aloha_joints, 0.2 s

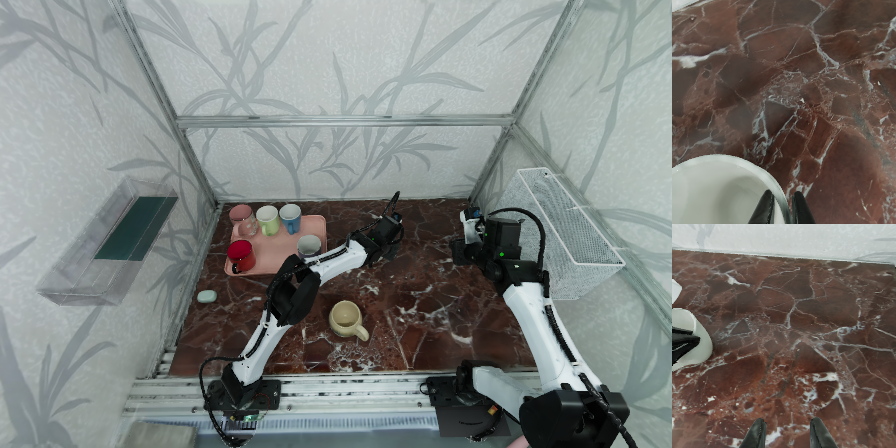R joints -3 62 59 -35 -7 -6, 332 -304 243, 77 7 -64, 10 -100 0, 23. L joints -48 134 112 -22 -12 -9, 438 -138 100, 60 -39 -70, -56 -83 -1, 10. Camera -128 51 889, 64 -1 -77, -2 -100 0
[-0.830, 2.337, 1.948, -0.386, -0.216, -0.165, 0.11, -0.057, 1.081, 1.021, -0.617, -0.116, -0.105, 0.24]

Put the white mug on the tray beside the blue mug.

[-0.808, 2.308, 1.998, -0.430, -0.202, -0.158, 0.00, -0.057, 1.081, 1.021, -0.617, -0.116, -0.105, 0.25]
